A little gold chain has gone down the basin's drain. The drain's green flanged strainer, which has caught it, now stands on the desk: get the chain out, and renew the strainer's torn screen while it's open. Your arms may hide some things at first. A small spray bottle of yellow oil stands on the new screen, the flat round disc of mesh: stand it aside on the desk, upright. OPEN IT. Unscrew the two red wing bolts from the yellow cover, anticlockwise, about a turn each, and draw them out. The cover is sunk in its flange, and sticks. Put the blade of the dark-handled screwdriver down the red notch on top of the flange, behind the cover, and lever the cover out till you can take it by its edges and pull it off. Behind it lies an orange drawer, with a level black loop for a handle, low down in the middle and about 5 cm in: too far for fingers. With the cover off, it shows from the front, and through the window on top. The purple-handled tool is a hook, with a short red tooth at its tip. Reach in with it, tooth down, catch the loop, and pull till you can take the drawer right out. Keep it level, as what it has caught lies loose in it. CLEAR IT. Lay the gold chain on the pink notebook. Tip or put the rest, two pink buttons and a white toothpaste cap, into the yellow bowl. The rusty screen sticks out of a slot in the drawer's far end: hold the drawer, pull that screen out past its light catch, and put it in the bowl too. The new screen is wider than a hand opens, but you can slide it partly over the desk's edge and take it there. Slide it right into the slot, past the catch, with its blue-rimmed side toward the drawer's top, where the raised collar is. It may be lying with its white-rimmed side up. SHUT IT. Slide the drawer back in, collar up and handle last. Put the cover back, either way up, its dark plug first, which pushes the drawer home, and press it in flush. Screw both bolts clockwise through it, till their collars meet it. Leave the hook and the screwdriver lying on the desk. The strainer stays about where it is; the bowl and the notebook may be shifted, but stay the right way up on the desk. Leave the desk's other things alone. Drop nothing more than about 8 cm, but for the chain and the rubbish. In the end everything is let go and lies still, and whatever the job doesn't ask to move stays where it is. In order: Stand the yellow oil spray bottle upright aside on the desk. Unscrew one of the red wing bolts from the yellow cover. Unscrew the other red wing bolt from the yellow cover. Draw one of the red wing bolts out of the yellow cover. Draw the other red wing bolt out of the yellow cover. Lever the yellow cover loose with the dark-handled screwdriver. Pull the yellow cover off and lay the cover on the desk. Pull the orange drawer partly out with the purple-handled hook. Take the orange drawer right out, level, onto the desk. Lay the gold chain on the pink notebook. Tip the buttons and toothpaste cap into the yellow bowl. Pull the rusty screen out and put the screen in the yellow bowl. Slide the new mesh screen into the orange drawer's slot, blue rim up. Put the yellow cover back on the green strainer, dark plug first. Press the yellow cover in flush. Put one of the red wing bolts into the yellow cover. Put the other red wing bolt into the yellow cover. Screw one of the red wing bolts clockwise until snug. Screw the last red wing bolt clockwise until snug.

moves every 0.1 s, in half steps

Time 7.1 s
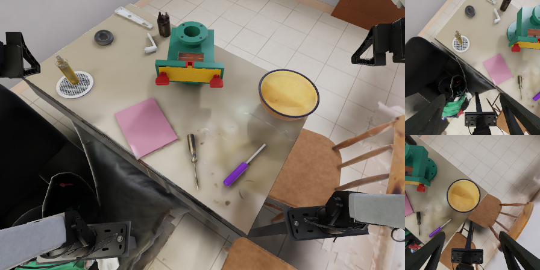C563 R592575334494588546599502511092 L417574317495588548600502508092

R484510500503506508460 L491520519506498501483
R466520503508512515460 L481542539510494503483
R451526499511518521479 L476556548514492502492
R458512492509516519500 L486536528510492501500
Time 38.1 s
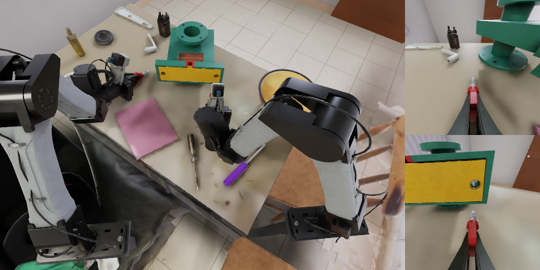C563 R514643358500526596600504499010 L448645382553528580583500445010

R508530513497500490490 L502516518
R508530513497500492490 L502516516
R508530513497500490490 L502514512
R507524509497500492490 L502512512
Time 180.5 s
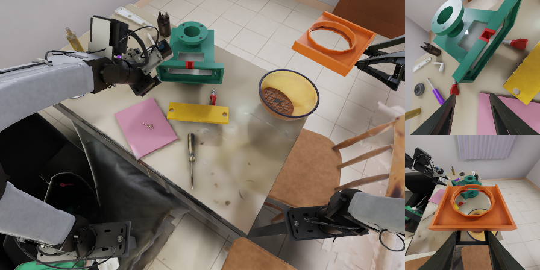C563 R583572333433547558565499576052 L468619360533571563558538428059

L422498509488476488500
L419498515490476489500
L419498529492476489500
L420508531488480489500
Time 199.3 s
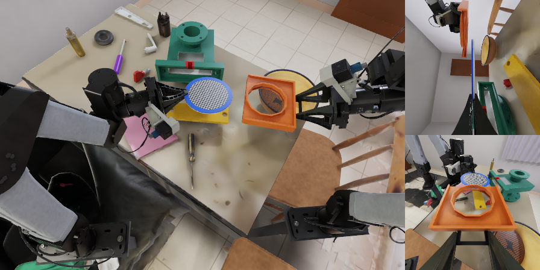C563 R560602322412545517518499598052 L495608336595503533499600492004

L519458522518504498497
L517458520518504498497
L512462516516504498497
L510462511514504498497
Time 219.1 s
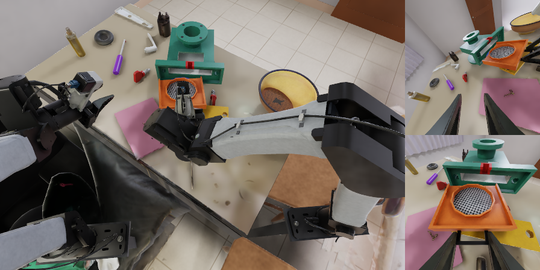C563 R491629336489550586599501512052 L442612338553531579568540439039

R511488509510508499490
R507492505506506499490
R505496503
hold
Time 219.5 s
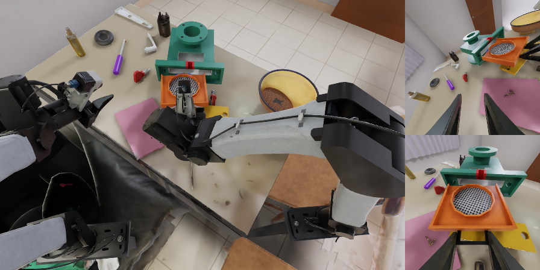C563 R492627337492547588600500509052 L441612338553531579568540439039

hold
hold
hold
hold
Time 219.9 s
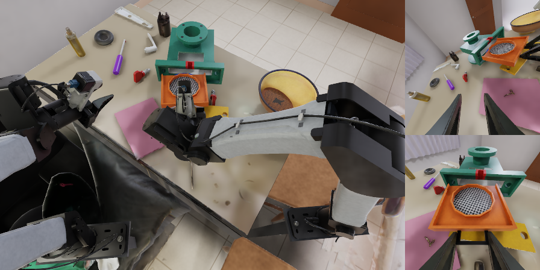C563 R492627337492547588600500509052 L441612338553531579568540439039

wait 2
R507502507500502500490
R512502514
R517502520500504500490
R512504512
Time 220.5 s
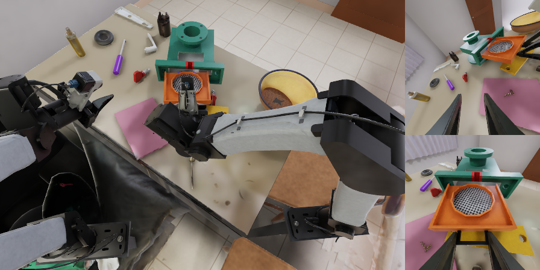C563 R494627340495547588600501506052 L442612338553531579568540439039

R509504509498502498490
R509504507
R512504511498502498490
R512502511500502500490
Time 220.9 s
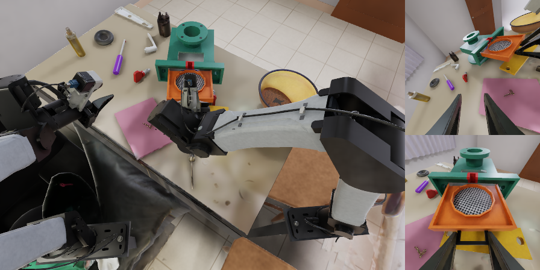C563 R496627341497547588600500504052 L442612338553531579568540439039

R509502509500502500490
R507502507
R507502505
R507502505
R507502505
R507502505
R507502505
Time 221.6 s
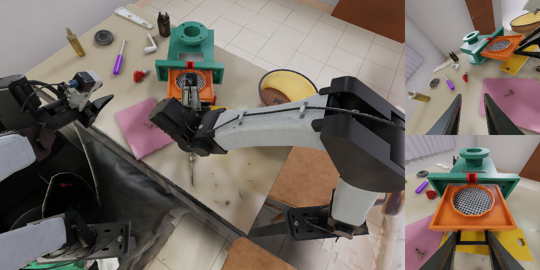C563 R496627342496547588600501504052 L442612338553531579568540439039

R506502503
R508502501
R506502501
R506502501
R506502501
R506502501
R506502499
R506502499
R506502499
R506502499
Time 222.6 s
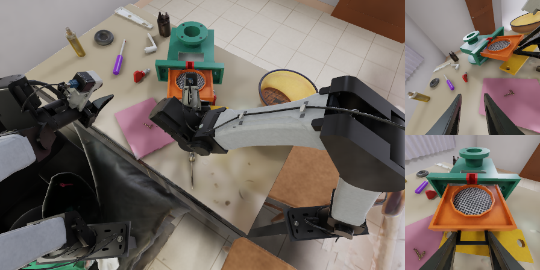C563 R496627342496547588600501504052 L442612338553531579568540439039

R506502499
R506502499
R506502499
R504502499
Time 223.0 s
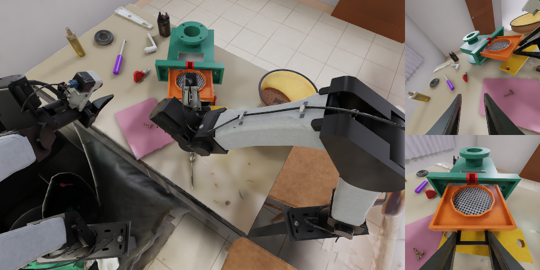C563 R496627342496547588600500504052 L442612338553531579568540439039

R504500499
R504500499
R504500499
R504500499
R504500499
R504500499
R504500501
R504500512
R501500524502504500490
R501500534502506498490
R500500544502506498490
R495498563502508498490
R492498576502510498490
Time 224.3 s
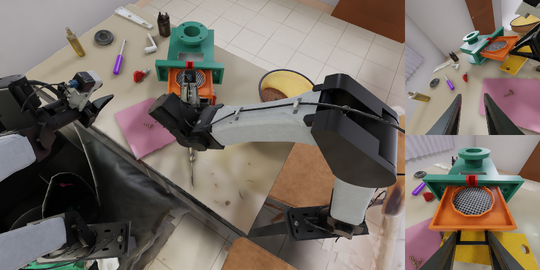C563 R495628347498547588600500502052 L442612338553531579568540439039

R494496586502508498490
R496496587
R498494587
R499496581
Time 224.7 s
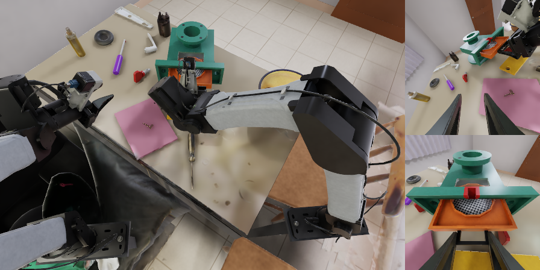C563 R494628358501547588600501498052 L442612338553531579568540439039

R500494571
R499496553
R499496549
R498496547
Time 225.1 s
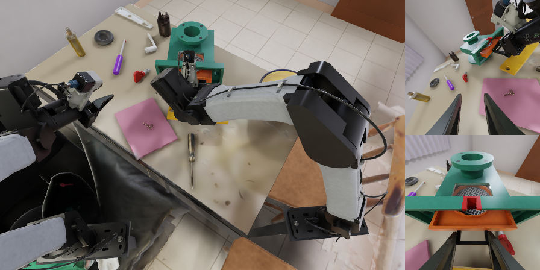C563 R494628363502547588600500498052 L442612338553531579568540439039

R499494549
R498494547
R498494545
R498494545
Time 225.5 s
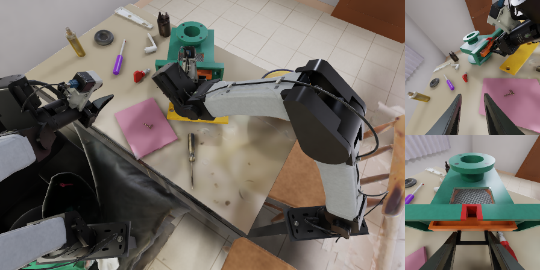C563 R494628366502547588600500498052 L442612338553531579568540439039

R498494543
R497494539
R498494533
R498494529
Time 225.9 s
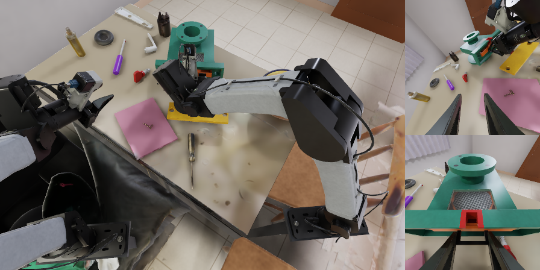C563 R494628368502547588600500498052 L442612338553531579568540439039

R498494527
R498494527
R498494527502498498514
R499494520502498498514
R498496512502498498513
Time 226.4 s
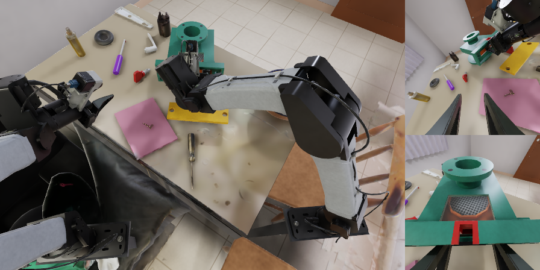C563 R496628372504546589600499496065 L442612338553531579568540439039

R486498500
R487498496
R487498496
R487498496
R487498496
R487498496
R489498495
R489498495
R489498495
R489498495
R489498495
R489498495
R490498497
R490498497
R491498495
R492498497
R494498497
R494498499
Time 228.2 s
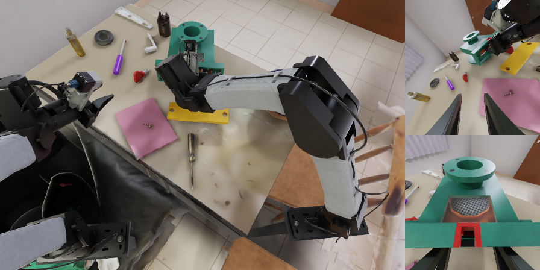C563 R496628372503546589600498497065 L442612338553531579568540439039

R496498499
hold
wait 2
R502492469
R504488441500500498500
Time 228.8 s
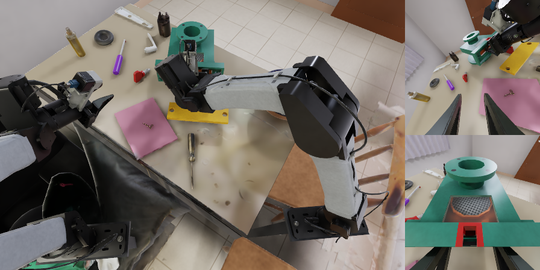C563 R495628372502546589600499498065 L442612338553531579568540439039

R508482414501500496500
R513482407495496493520
R519484417491490493520
R525490448486484490510
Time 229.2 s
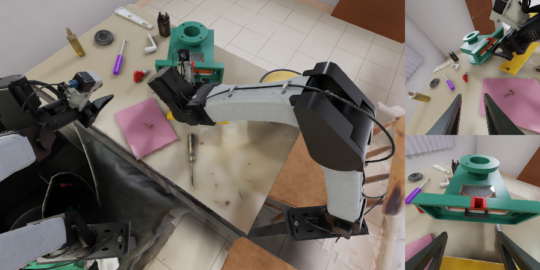C563 R493625359498548588600495505085 L442612338553531579568540439039

R526500470480478487500
R523508479477470479500
R523512479474466475500
R527512480472464474500
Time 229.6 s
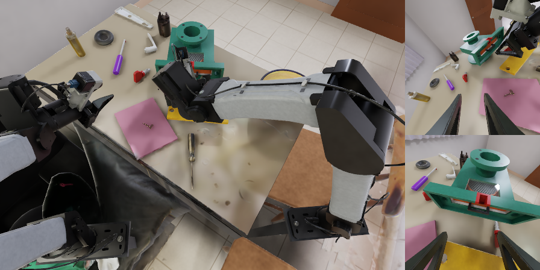C563 R493624357490557581597488520085 L442612338553531579568540439039

R527510478472462474500
R523506477472462476500
R521502475473460478500
R517496475473460480500
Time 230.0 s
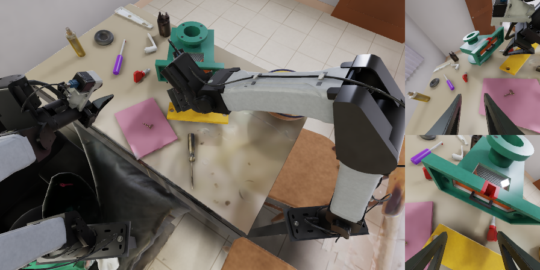C563 R496627353486571569589479540085 L442612338553531579568540439039

R511486478475460483500
R509480479476460485500
R509480477475460483500
R511482476475460483500
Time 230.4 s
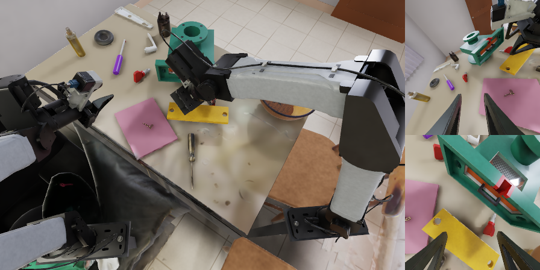C563 R497627351482581556577476560085 L442612338553531579568540439039

R511484476475460483500
R511492476475460483500
R513498476475460481500
R513508474473460480500
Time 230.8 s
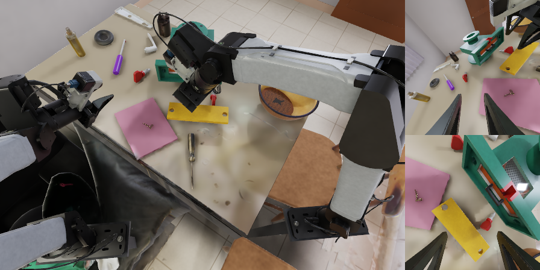C563 R498622348480588543561477576085 L442612338553531579568540439039

R513520474471460478500
R515528474468460476500
R515530474468460476500
R513530476471460478500
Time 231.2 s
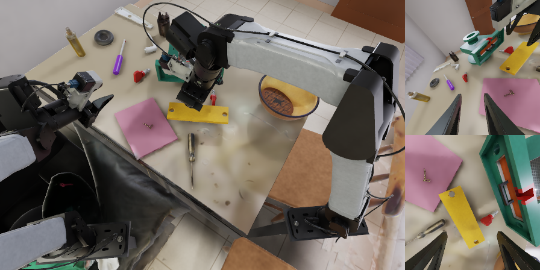C563 R499622345485595528542481589085 L442612338553531579568540439039

R513534476471460478500
R513548480471462478500
R512558484471466480500
R512558488475472483500
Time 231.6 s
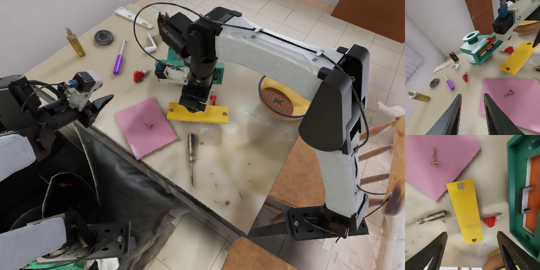C563 R499626343492599515522487597085 L442612338553531579568540439039

R512552488478478485500
R514544488480484489500
R515540490482488490500
R516540488482490490500
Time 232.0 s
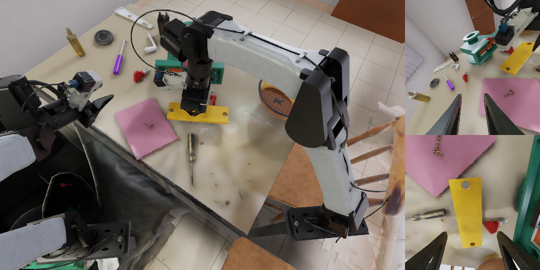C563 R499630343495599509512491599085 L442612338553531579568540439039

R517540490482490488500
R516540488482490488500
R517538490484492490500
R518532487485496492500
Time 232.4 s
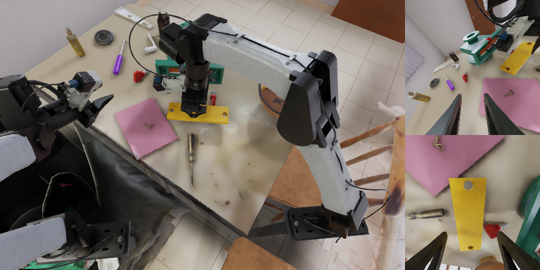C563 R499633343497600506506494600085 L442612338553531579568540439039

R518526487487500494500
R517522490487502494500
R519522489487502494500
R517524490489502493500
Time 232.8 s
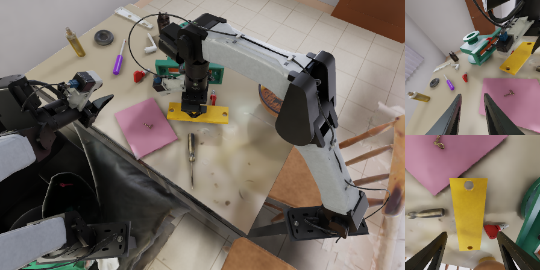C563 R499633343498600506505494600085 L442612338553531579568540439039

R518524487489504493500
R516524488489504493500
R514520488491502495500
R509516491494502497500
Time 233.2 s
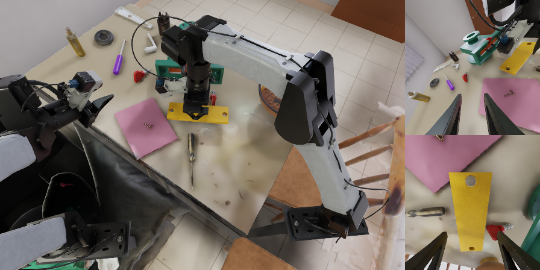C563 R501635342499600502506498600085 L442612338553531579568540439039

R505510493
R502502498
hold
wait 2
R500510500
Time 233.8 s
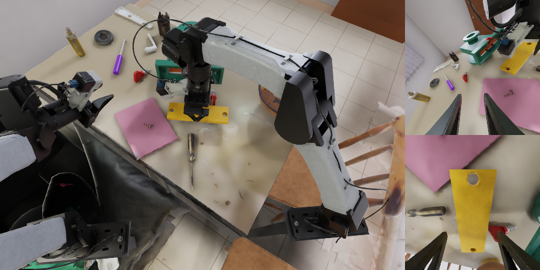C563 R501636342500600500506500600085 L442612338553531579568540439039

R500518500
R498520502
R496516503
R495508505
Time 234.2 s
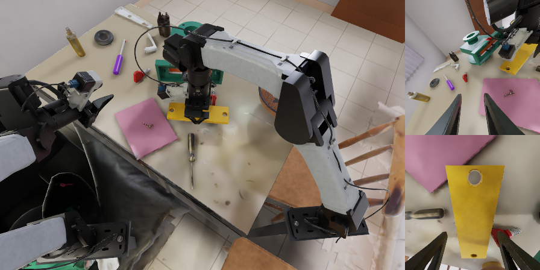C563 R502639341501600500506500600085 L442612338553531579568540439039

R496510503
R495510505
R496512503
R496510503
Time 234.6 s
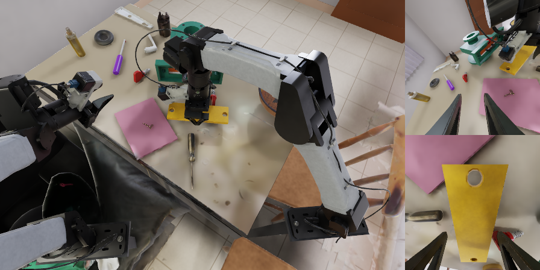C563 R502641341501600500506500600085 L442612338553531579568540439039

R496510503
R497506505
R496504503
R496502503
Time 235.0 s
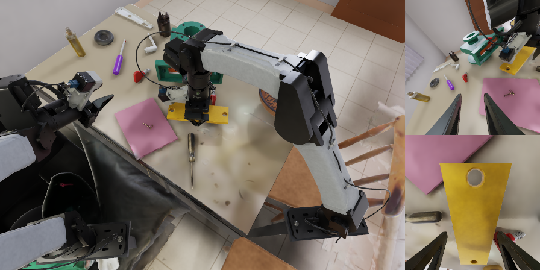C563 R502642341501600500506500600085 L442612338553531579568540439039

R496502503
R496502503
hold
hold
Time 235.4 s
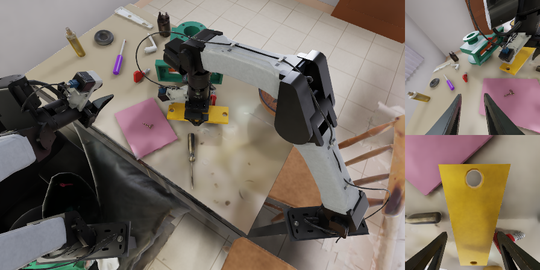C563 R501642342500600500506500600085 L442612338553531579568540439039

hold
R498500500500500500460
R500500500500500500460
R498500500500500500460
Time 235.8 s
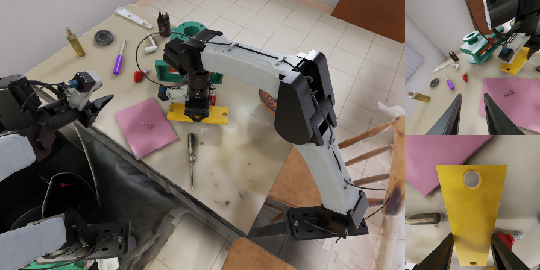C563 R501642342500600500507500600060 L442612338553531579568540439039

R500498500500498500460
R500500500500498500460
R500500500500498500460
R496450499516496500490
R492400497535494501490
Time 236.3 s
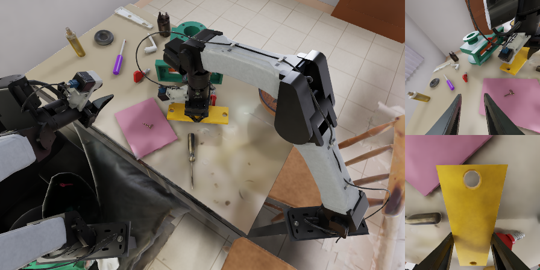C563 R501642342501600501506499600060 L442612338553531579568540439039

R494374501549494501490
R490352503561494506490
R488372512566496509490
R498408516563500505490
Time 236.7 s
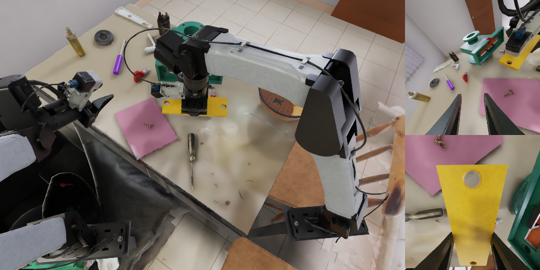C563 R498630341498597525502475597060 L442612338553531579568540439039

R506444515559502500490
R510458513556504498490
R506448513559502500490
R502432514561502502490
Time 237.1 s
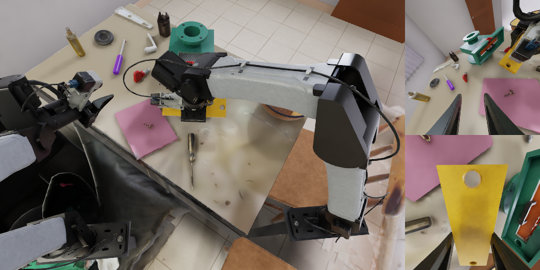C563 R498633342498588547501453588060 L442612338553531579568540439039

R500422514563502503490
R500420514563502503490
R502424514565500501490
R504424514564500499490
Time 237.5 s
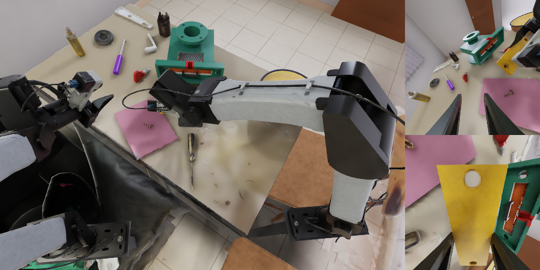C563 R495632344494573568502432573060 L442612338553531579568540439039

R508422511564502497490
R507420509564502495490
R507416509564504497490
R509416507562504495490
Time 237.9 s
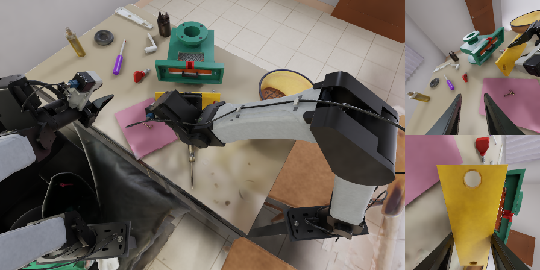C563 R493631345490551585502415552060 L442612338553531579568540439039

R511418505562506495490
R510424503562506493490
R514444502557508492490
R519476503552510485490
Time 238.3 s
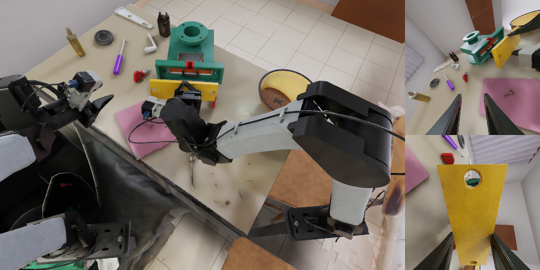C563 R491620348486518597515403521060 L442612338553531579568540439039

R525512507543512478490
R526526511539512474490
R521522517524510472490
R513514522512508472490
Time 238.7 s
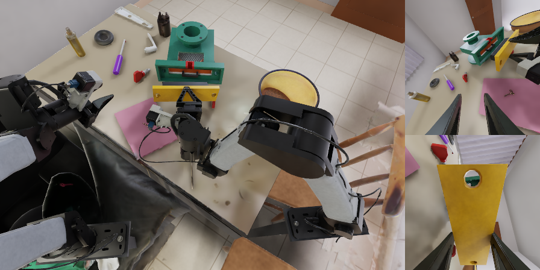C563 R492627349488501599508400502060 L442612338553531579568540439039

R510494527508508483490
R504478528507506495490
R495474525506504501490
R493474521505502503490
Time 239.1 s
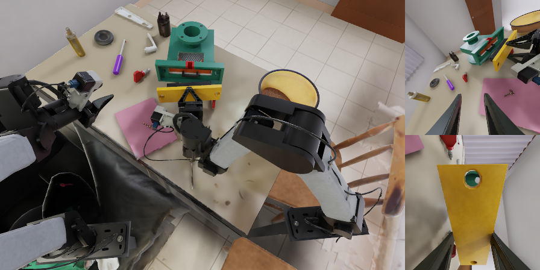C563 R494630352491501600499400501060 L442612338553531579568540439039

R493476521503502504490
R493478521502502502490
R491476521
R492474517505502505490
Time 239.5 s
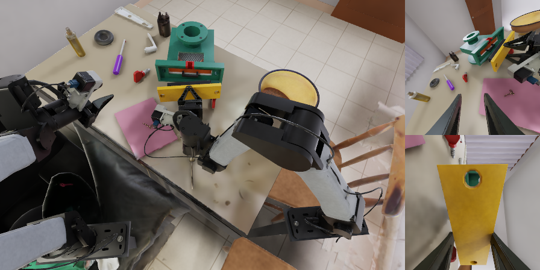C563 R494631354491502600497400502060 L442612338553531579568540439039

R491470511505500505490
R493470509505502507490
R493468509505502507490
R493468509505502507490
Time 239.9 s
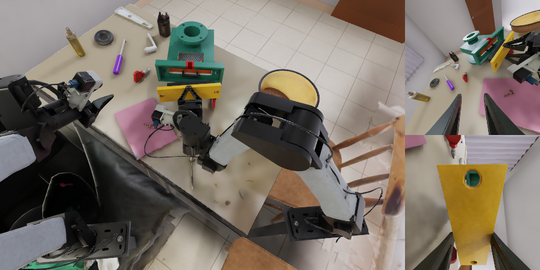C563 R494631354491502600497400502060 L442612338553531579568540439039

R493468509505502507490
R495472507505502505490
R499478504
R500482502
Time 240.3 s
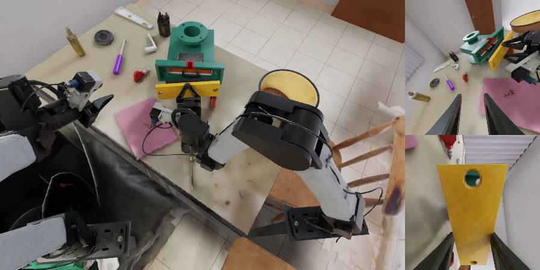C563 R493630355491501600498400501060 L442612338553531579568540439039

R500484502
R500484502
R500486502
R500488500
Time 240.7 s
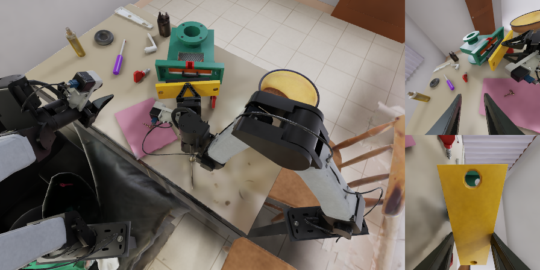C563 R493629355491501600498400500060 L442612338553531579568540439039

R498488500
R498490500
R498490500
R500490500
R500490500
R500492500
hold
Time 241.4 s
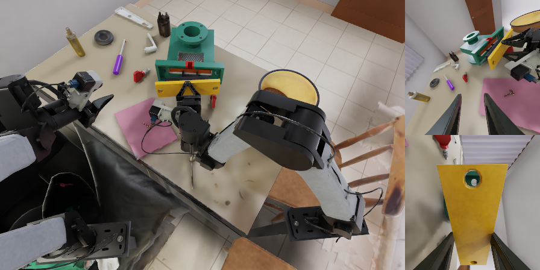C563 R493628356491500600499400500060 L442612338553531579568540439039

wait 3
R497506505
R493510511
R493510511
R496514513500502498490
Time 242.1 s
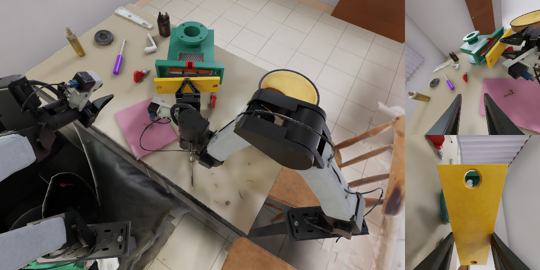C563 R492626357492498600502400498060 L442612338553531579568540439039

R500518512
R499522510497502494490
R500522512497502492490
R498518512499500494490
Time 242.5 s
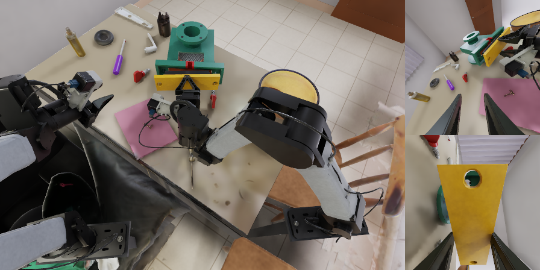C563 R492624359493498600502400498060 L442612338553531579568540439039

R497520508
R499524504499500494490
R496526501497498494490
R496528501497498494490
